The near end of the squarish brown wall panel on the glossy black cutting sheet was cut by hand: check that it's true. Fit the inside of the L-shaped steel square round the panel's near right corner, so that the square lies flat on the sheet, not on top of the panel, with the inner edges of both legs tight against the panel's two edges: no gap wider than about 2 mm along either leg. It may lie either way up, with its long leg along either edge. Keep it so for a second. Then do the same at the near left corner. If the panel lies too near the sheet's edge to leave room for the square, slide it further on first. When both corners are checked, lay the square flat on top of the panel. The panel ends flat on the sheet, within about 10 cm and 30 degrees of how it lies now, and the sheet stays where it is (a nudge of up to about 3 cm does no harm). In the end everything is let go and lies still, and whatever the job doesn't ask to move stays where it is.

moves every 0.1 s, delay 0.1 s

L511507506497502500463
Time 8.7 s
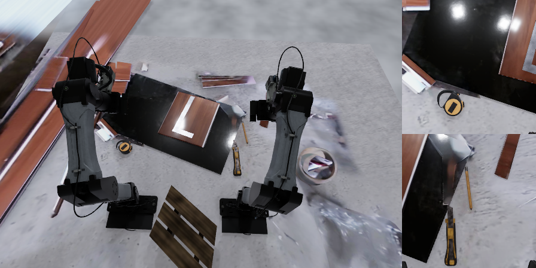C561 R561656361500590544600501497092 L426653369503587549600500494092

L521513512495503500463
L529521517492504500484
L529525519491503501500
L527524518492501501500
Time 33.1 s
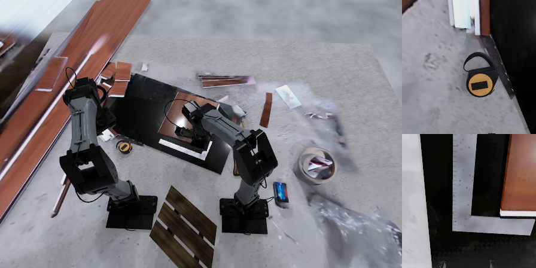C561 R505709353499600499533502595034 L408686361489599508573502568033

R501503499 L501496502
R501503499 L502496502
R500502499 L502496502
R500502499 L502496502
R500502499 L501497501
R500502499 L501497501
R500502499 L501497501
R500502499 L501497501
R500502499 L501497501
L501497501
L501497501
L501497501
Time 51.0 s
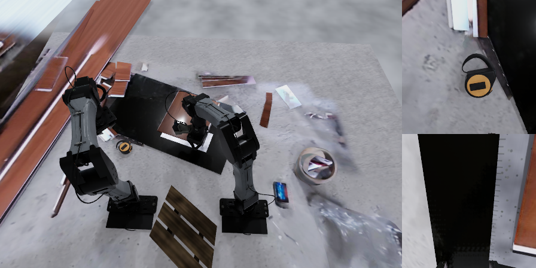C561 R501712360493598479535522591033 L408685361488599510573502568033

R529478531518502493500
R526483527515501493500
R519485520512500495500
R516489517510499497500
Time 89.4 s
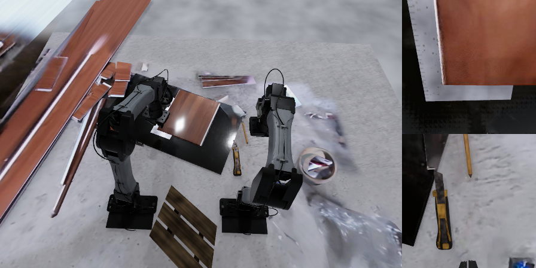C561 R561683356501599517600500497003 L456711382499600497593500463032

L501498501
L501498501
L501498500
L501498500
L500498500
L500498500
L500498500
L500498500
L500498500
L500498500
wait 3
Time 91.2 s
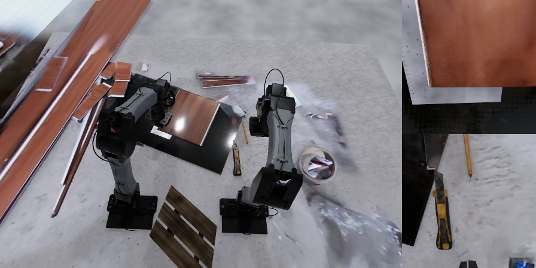C561 R561683356501599517600500497003 L461713378501600496592498462003

L525515483498498495500
L527517480497499495500
L524518482497499495500
L519517486498498496500
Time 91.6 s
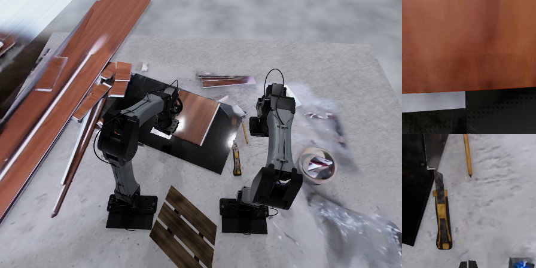C561 R561683356501599517600500497003 L469718373506600495592493462003

L514516489498498497500
L510512491
L506511495
L503511497
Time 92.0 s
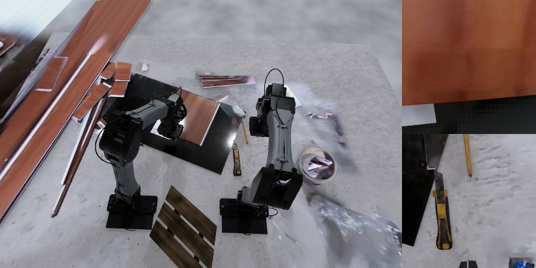C561 R561683356501599517600500497003 L473723370509599495592490463003

L501512498
L500512498
L500513497
L500515497
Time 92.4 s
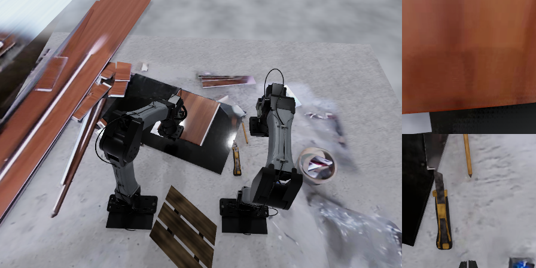C561 R561683356501599517600500497003 L473724371510599496593490464003

L500516497497500501500
L499514496497500502500
L499513496496500502500
L499512496496501502500
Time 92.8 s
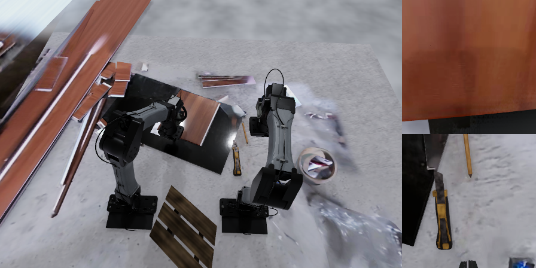C561 R561683356501599517600500497003 L474725371510599497593490464003

L499511497496501502500
L499511497496501502500
L499511497496501502500
L499511497497501502500
L499511497497501502500
L500508498497501501500
L500507498
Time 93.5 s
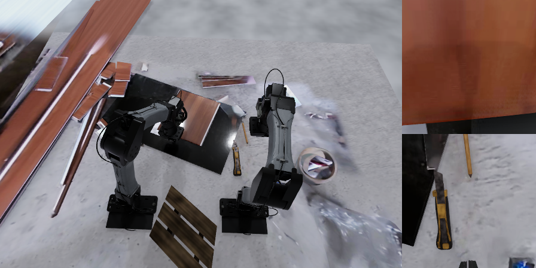C561 R561683356501599517600500497003 L473726370510599496593490464003

L500507498
L500506498
L500506498
L499507499
L499506499
L499506498
L499506498
L499506498
L500506499
L500506498
L500505499
L500505499
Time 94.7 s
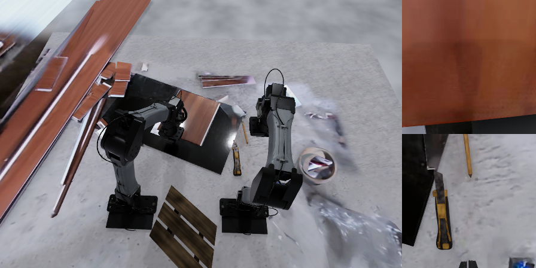C561 R561683356501599517600500497003 L473727370510599495593489464003

L500505499
L500505499
L500505499
L493505506
L486505514
L482505515
L477505516
L469505516502500504500
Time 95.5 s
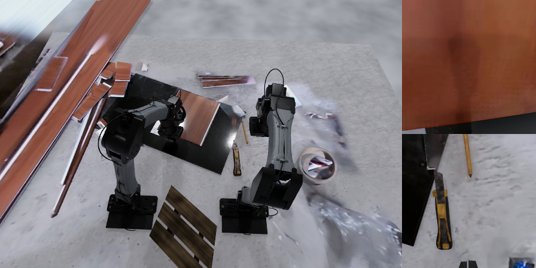C561 R561683356501599517600500497003 L473727370514599491591483463002

L461505517503499506500
L455505516504499507500
L453505512503499508500
L452506509503500509500
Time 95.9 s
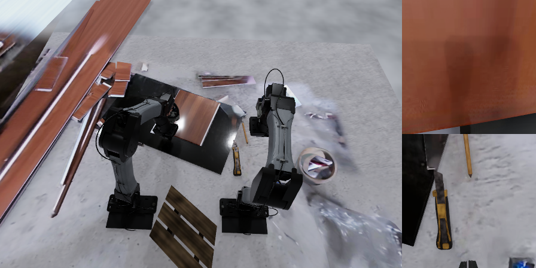C561 R561683356501599517600500497003 L467727374517598492591481464001

L452506506502500509505
L458498503502500510505
L464490502501500511500
L470473504502500511500
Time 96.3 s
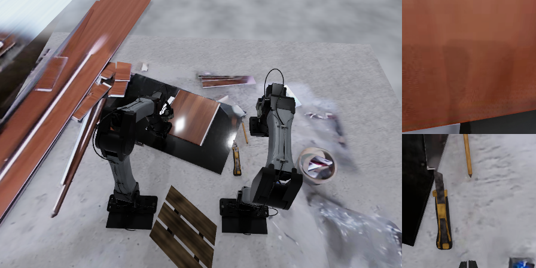C561 R561683356501599517600500497003 L460727375517598491591481463002

L477455509503500508500
L477443529509504507500
L475438544513509506500
L470453547513511506500
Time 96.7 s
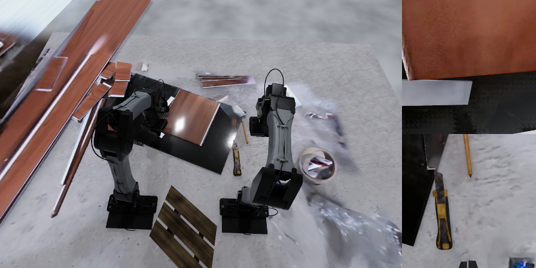C561 R561683356501599517600500497003 L454714378510599488591486461003

L469472542510510506500
L471490532505509507500
L475495525502508506500
L480493520503507505500
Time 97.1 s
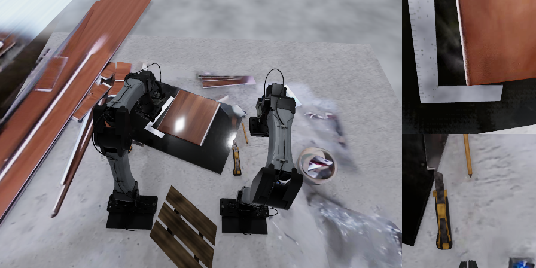C561 R561683356501599517600500497003 L448709388505600494588492452003

L483495518504505504500
L484498514504504504500
L485501513503503504500
L486501512503503504500
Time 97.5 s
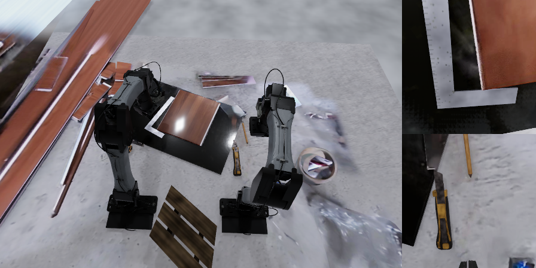C561 R561683356501599517600500497003 L446710391504600494585494448003

L486501514504502504500
L486500515504502504500
L486500514504502503500
L487498513504501503500
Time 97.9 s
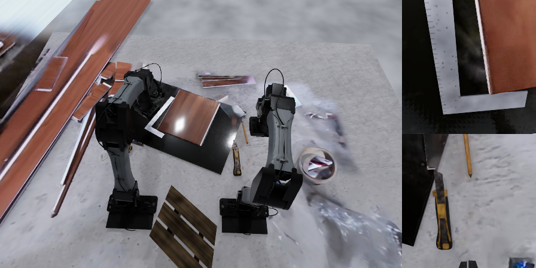C561 R561683356501599517600500497003 L445712392502600494584495445003

L489495511504500503500
L490494510504500503500
L490494510504500502500
L491494510504500502500
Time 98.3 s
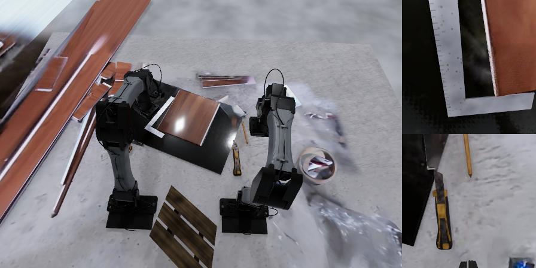C561 R561683356501599517600500497003 L444713393501600494583495445003

L491494509504499502500
L491494509504499502500
L491494509503499502500
L491494508503499502500
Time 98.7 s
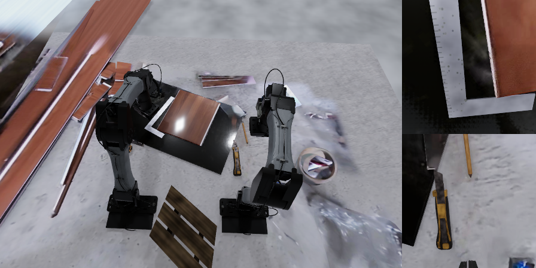C561 R561683356501599517600500497003 L444713393502600495583496444003

L491494508503499502500
L491494508503499502500
L491494508503499502500
L491494508503499502500
L491494508503499502500
L491494508503499502500
L492495506503499502500
L495497504
L497498502
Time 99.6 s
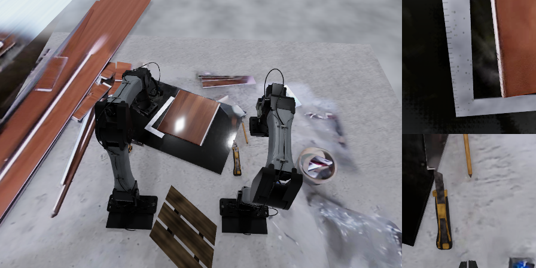C561 R561683356501599517600500497003 L442712395500600496584498445003

L498498502
L499498502
L499498502
L499498502
L499498502
L499498502
L499498502
L499498501
L500498501
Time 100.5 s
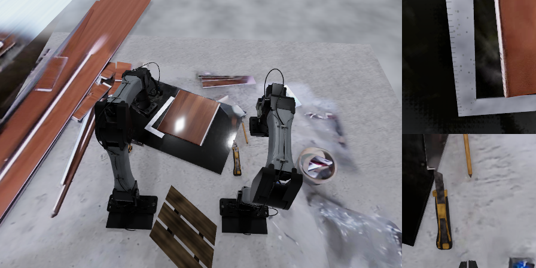C561 R561683356501599517600500497003 L442712395500600497584498445003

L500498501
L500498501
L506505512500499500540
L512513524500497500540
L513516522499496500523
L513525514497496500505
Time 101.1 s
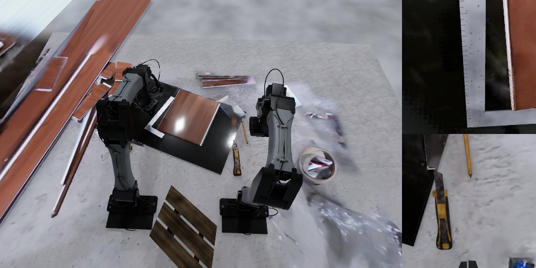C561 R561683356501599517600500497003 L442714402500600499585499447045

L514524510498497500500
L515523510
L512517505
L509515500
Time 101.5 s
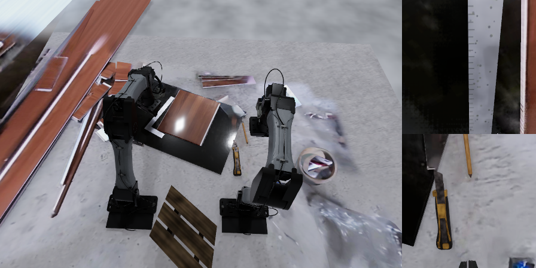C561 R561683356501599517600500497003 L444721405500600498586499449047

L508514497
L507515493
L507516488496499500500
L507516486495499501500
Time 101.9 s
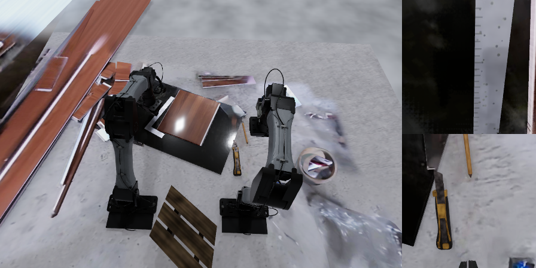C561 R561683356501599517600500497003 L444723407500600501586500449047

L507516489496499501500
L507517488496499501500
L507518487495500500500
L507519487495500500500
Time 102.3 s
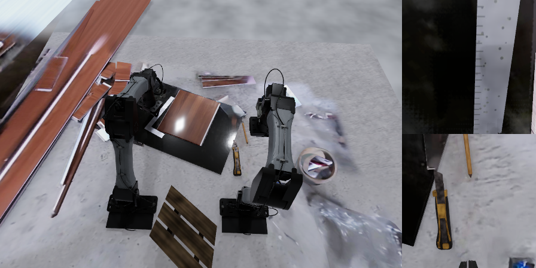C561 R561683356501599517600500497003 L445724407500600501587501450047

L507517488495500500500
L506516487495500500500
L506514487495500500500
L506513487495500500500
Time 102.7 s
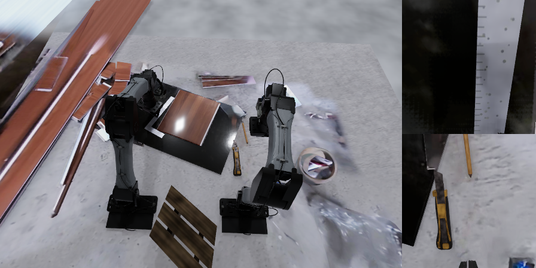C561 R561683356501599517600500497003 L445726407500600502587501450047

L506512487495500501500
L506512487495500501500
L506512487495500500500
L507512487495500500500
L507512487495500500500
L507512488495500500500
L506512488495500500500
L506512488495500500500
L506512488495500501500
L506512488495500501500
L506512488495500500500
L507512488495500500500
L507512488495500500500
L506512488495500500500
L506512488495500500500
L506512488495500500500
L506512488495500501500
L506512488495500501500
L506510489496500500500
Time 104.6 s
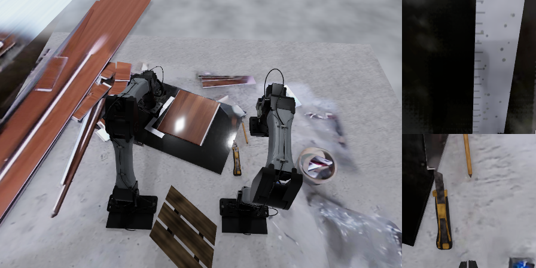C561 R561683356501599517600500497003 L445726407500600501587501450047

L506509490496500500500
L505509490496500500500
L505489490496500500500
L505468490496500500500
L505452493
L505443503504500500500
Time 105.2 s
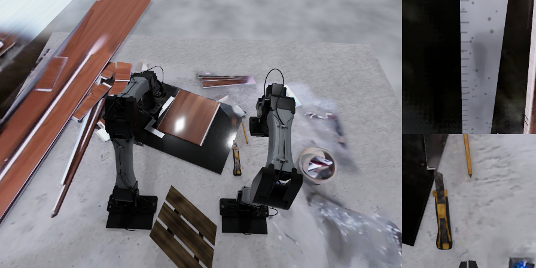C561 R561683356501599517600500497003 L444721403499600493587497450047

L500445494505500500500
L495445486506500499500
L495460488506500499500
L498476491505501499500
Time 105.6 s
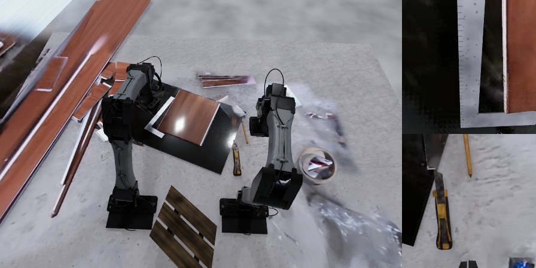C561 R561683356501599517600500497003 L444708401500600496587499450047

L497495490
L497504489
L496503491
L496499493
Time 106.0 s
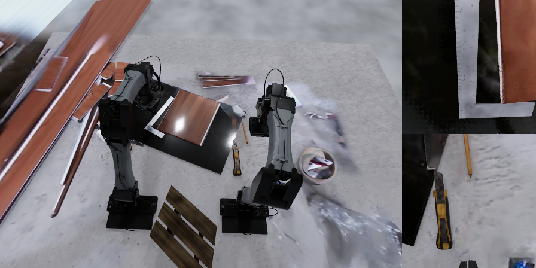C561 R561683356501599517600500497003 L444709399499600496586498449047

L497495494
L497491495
L498489495
L498489496
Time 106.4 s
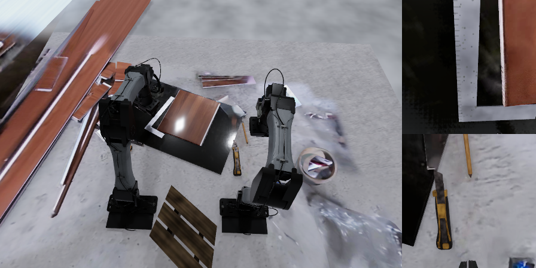C561 R561683356501599517600500497003 L444711398499600495586498449047

L498490496
L498490496
L498490496
L498490496
L498490496
L498490496
L498490496
L498490496
L498491497
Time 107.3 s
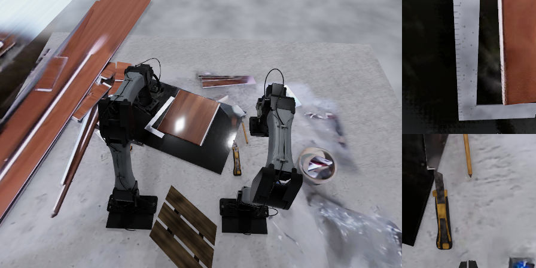C561 R561683356501599517600500497003 L443710398500600496586498449047

L499495498
L500499498
L500501498
L500501498
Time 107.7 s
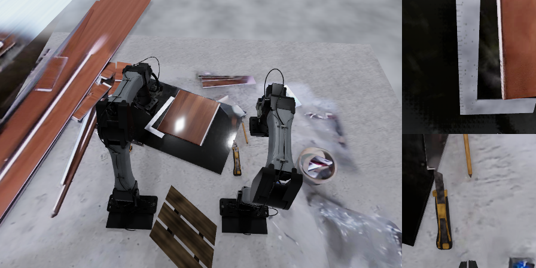C561 R561683356501599517600500497003 L443708398500600497586499449047

hold
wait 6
L506510510
L511521519
L512524520
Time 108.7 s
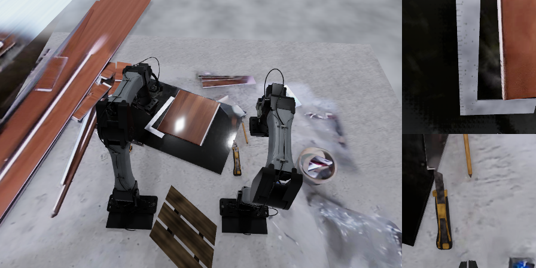C561 R561683356501599516600500497003 L443709399500600499586500449047

L512533519
L512535515
L513533515
L512525510
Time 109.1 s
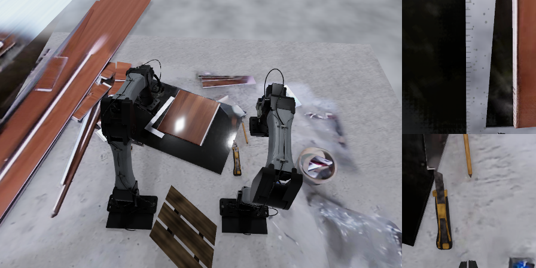C561 R561683356501599517600500497003 L444717404500600499586500449047

L510524504
L508523502
L508525497
L507524492495500501500
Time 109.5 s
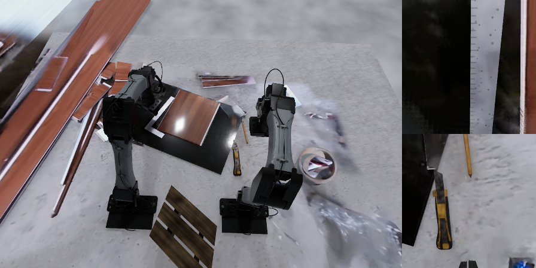C561 R561683356501599517600500497003 L444720406500600501586501450047

L508522494495500501500
L508521496496500500500
L508522497496500500500
L507524495495500501500
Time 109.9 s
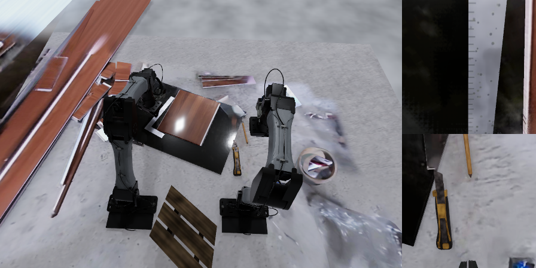C561 R561683356501599517600500497003 L445722405500600501586501450047

L507525496495500501500
L507524495495500501500
L507523494495500501500
L507521494495500501500
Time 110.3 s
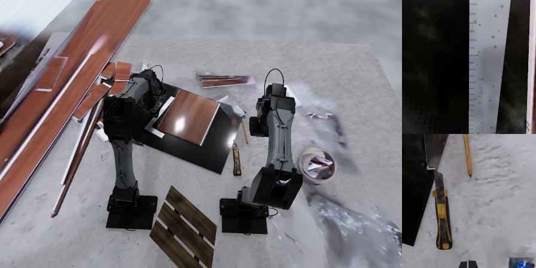C561 R561683356501599516600500497003 L445723405500600502586501450047

L507519495495500501500
L507518495495500501500
L507518495495500501500
L507518496495500501500
L507518495495500501500
L507518496495500501500
L507518496495500501500
L507518496495500501500
L507518496495500501500
L507518496495500501500
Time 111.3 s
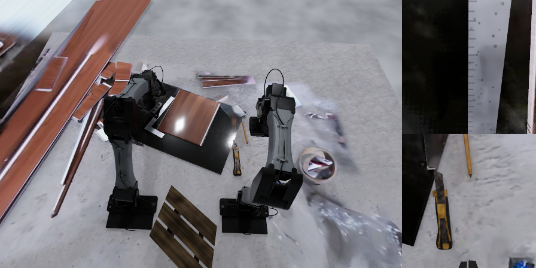C561 R561683356501599516600500497003 L445725405500600501586500450047

L506514497496500500500
L503506499
L502505499
L502505499
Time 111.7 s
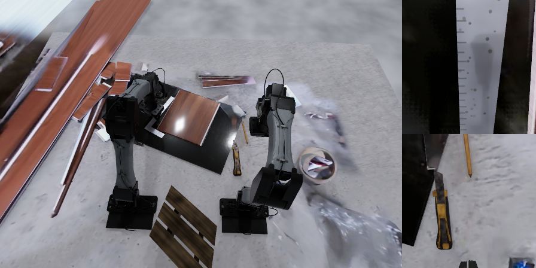C561 R561683356501599516600500497003 L446727404499600499586500450047

L502506499499500499460
L502508499499500499460
L502508499498500499475
L501508499498500500478
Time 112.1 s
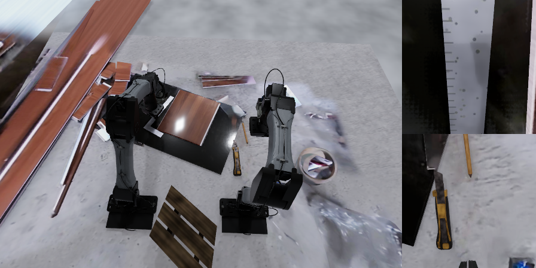C561 R561683356501599516600500497003 L446727404499600499586500450022

L501489499499500500478
L501471499499500500478
L515465503500497499490
L528464511504495499490
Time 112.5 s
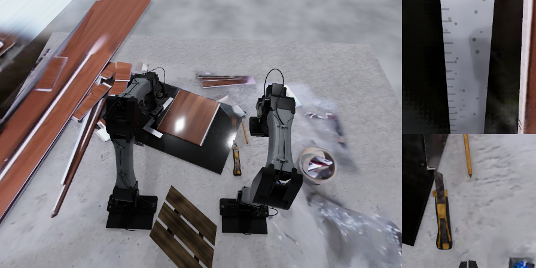C561 R561683356501599516600500497003 L446722402498600493587498450022

L530472512505495499490
L535484508504493499490
L537493506502490499490
L534497505501490499490
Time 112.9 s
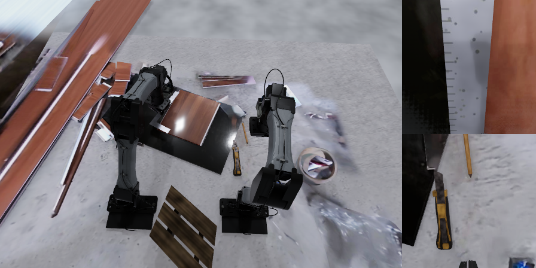C561 R561683356501599516600500497003 L458717404499600497589500454022

L532502506502491499490
L527504506502492499490
L522504506502492499490
L516501507502494499490
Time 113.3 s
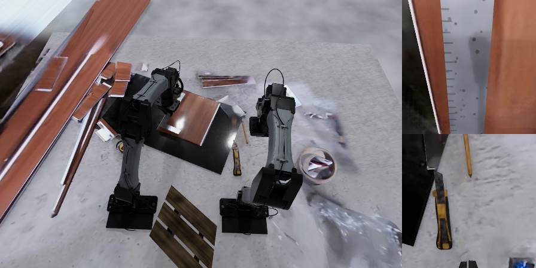C561 R561683356501599516600500497003 L467720403498600495592500460022

L509502508503496499490
L505503509504497498490
L502505507503498498490
L501508502
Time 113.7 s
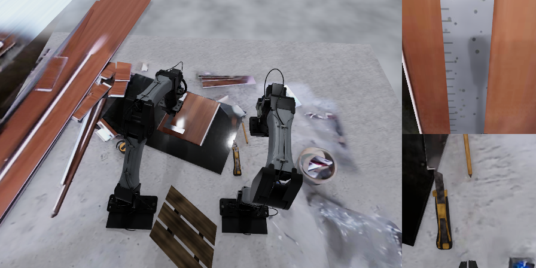C561 R561683356501599516600500497003 L469721405499600498593501463022

L500510498
L500511499
L499512498
L500511498
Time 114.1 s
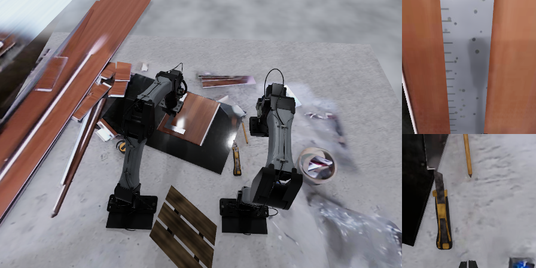C561 R561683356501599516600500497003 L469724405499600498593501463022

L499508498
L500505499
L499504498
L500504498
L499504498
L499504499
L500504498
L499504498
L500504498
L500504498
L499504498
L499504498
L500504498
L500504498
L499504498
L499504498
L500504498
L500504498
L499504498
L499504499
L500504498
L500504498
L499504498
L499504498
L500504498
L499503498499500500514
L500501498499500500511
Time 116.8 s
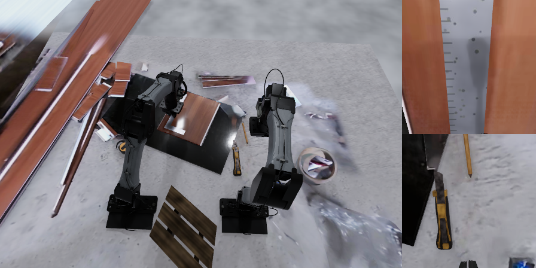C561 R561683356501599516600500497003 L469725405499600498593501463023

L500482499499500500509
L503463497
L504444501503500496500
L505436505508500495500
